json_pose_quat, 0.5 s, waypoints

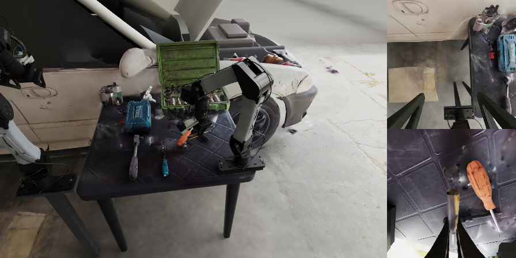R 170 -236 59, -5 5 -100, 91 41 -3, 13. L 273 431 309, 43 -1 -90, -2 -100 0, 92. Camera -593 -101 730, 76 -11 -64, -14 -99 0
{"right": {"position": [0.170, -0.236, 0.059], "rotation": [0.037, -0.545, -0.838, -0.007], "gripper": 0.013}, "left": {"position": [0.273, 0.431, 0.309], "rotation": [0.004, 0.975, -0.011, 0.221], "gripper": 0.092}}

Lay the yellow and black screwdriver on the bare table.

{"right": {"position": [0.102, -0.210, 0.064], "rotation": [0.018, -0.241, -0.970, -0.002], "gripper": 0.000}, "left": {"rotation": [0.004, 0.975, -0.011, 0.222]}}
